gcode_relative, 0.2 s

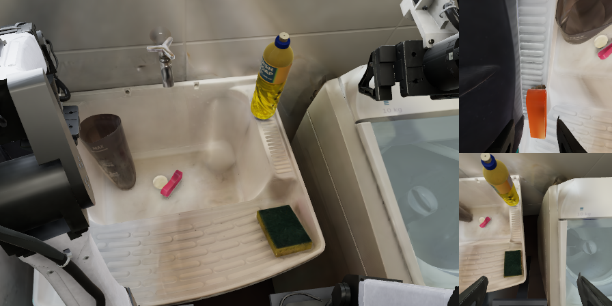R 273 -224 567, 48 -1 -88, 1 -100 2, 92. L 349 318 318, -3 13 -99, 11 -98 -14, 43. Camera -18 92 902, 49 -16 -86, -13 -99 11

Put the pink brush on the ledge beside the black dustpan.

T2 G91 G1 X7.9 Y-22.9 Z-8.7 A0.1 B-1.4 C-3.6 S43.7
